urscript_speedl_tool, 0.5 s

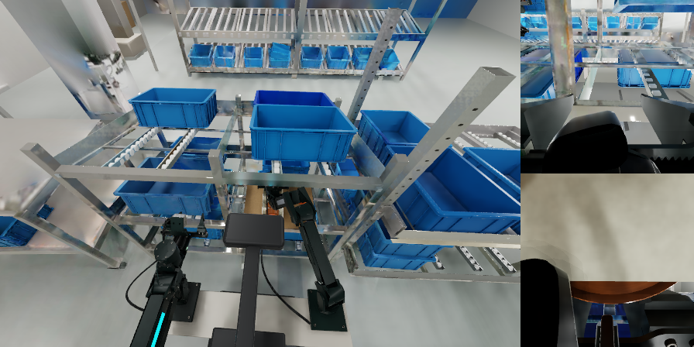R 77 911 715, 6 43 90, -100 1 6, 24. L -267 692 371, 8 9 99, -100 1 8, 84. Camera 951, 0 76 65, 100 0 0

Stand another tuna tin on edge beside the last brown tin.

speedl(in_tool([0.006, 0.000, -0.047, 0.00, 0.17, 0.01]), a=5) # right
rq_move(184) # right
speedl(in_tool([0.000, 0.000, 0.000, 0.00, 0.00, 0.00]), a=5) # left
rq_move(0) # left
